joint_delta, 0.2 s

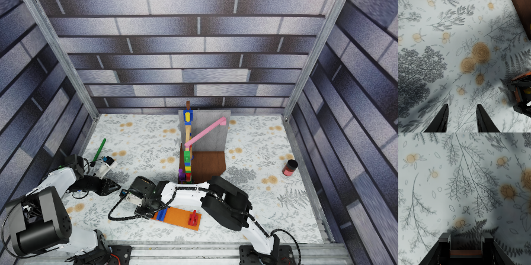R joints 69 125 88 -24 -3 -7, 177 186 23, 11 48 -87, 98 -22 0, 58. L joints 24 84 46 -48 36 49, 254 309 60, 28 -52 -81, -50 -80 34, 35. Camera -122 -53 875, 64 0 -77, 0 -100 0

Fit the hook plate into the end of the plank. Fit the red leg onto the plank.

R500500499502500500466 L500500500500500500502
